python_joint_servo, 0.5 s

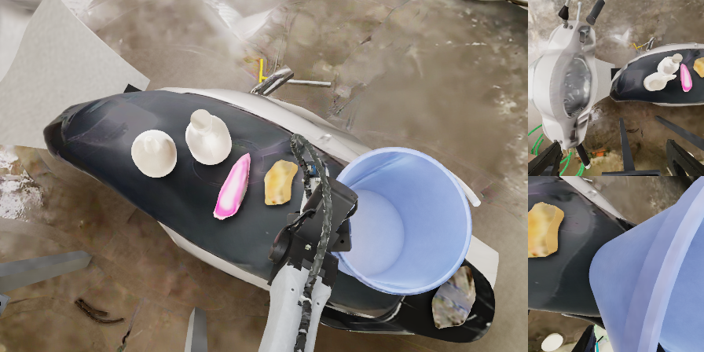R joints -2 106 58 -19 18 -37, 393 -299 1030, 37 -33 -87, 42 -78 47, 41. L joints 12 77 99 -84 6 12, 275 271 1321, 48 -1 -87, -3 -100 -1, 93. Camera 280 -104 1853, 16 -6 -99, 44 -89 13
right.servo_j([-0.039, 1.841, 1.019, -0.334, 0.318, -0.642])
right.gripper.move(0.041)
left.servo_j([0.213, 1.338, 1.727, -1.465, 0.110, 0.216])
left.gripper.move(0.093)

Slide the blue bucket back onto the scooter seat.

right.servo_j([-0.043, 1.852, 1.018, -0.335, 0.302, -0.648])
